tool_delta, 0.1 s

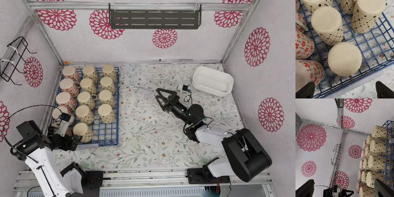R 58 663 430, -77 -15 62, 0 97 24, 91. L -343 753 267, 21 80 56, 94 -1 -33, 91. Camera 913, 1 85 52, 100 -1 0

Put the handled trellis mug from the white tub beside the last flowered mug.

done
